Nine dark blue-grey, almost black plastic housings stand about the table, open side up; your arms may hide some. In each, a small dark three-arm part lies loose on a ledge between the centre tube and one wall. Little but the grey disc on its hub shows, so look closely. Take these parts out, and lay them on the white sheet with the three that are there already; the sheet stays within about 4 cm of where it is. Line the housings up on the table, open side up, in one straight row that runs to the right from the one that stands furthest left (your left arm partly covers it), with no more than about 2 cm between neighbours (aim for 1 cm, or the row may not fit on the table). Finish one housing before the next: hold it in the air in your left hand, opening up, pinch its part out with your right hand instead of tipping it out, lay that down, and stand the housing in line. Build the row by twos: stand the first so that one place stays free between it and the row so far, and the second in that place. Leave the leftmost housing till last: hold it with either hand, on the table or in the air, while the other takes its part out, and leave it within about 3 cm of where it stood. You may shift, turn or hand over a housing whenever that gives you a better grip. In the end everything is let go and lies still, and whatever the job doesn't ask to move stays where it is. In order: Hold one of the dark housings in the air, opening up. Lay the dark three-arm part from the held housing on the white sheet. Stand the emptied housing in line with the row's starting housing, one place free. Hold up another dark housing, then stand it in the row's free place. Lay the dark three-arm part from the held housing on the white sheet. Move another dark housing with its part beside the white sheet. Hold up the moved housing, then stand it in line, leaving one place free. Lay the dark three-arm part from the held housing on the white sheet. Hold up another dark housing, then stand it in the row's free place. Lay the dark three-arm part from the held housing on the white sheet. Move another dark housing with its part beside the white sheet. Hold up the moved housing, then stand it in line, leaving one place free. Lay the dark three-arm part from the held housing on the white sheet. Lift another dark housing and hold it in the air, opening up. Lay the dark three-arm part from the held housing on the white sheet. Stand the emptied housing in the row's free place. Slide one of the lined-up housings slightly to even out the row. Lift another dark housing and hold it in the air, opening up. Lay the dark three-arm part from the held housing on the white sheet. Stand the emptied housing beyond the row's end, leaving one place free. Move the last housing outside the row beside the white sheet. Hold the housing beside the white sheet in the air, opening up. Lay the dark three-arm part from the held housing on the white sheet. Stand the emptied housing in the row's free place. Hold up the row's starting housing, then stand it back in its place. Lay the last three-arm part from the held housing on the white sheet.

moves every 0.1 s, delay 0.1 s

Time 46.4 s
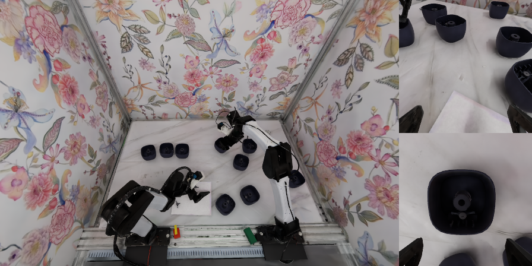C550 R544710400483597517576502565095 L507711339584541535541495409096

L499485512508494497500
L499486511507495497500
L499488509506496497500
L500490506504498497500
L501493502502499498500
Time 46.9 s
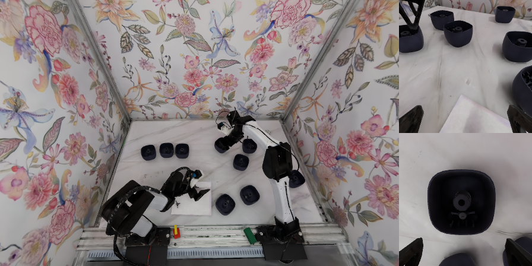C550 R544710400483597517576502565095 L507708342583537542545499411096

L500496500
hold
hold
L500502499
L500503499
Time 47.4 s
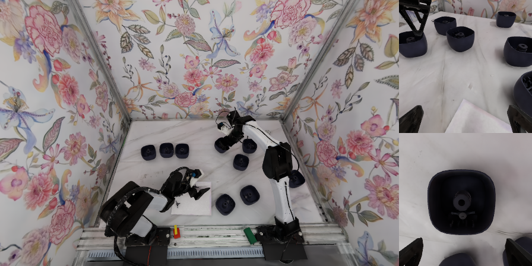C550 R544710400483597517576502565095 L507707342583536543546500411096

L500502499
L500502499
L500502499
L500502499
L501502499
L501502499
R497503501501499500500 L500502499
R494506502
R494516502
R495525501
R496528502
R496528502498501499500
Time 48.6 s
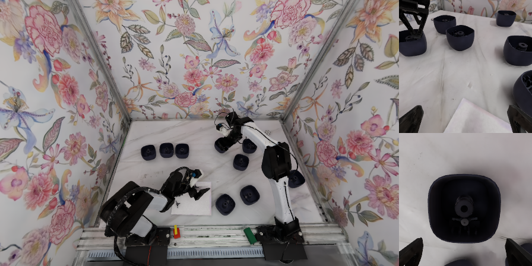C550 R543715400483597517575502566095 L507707342583536542546499411096

R489519510
R484511516
R483501519
R486496515501500500500
R494498505
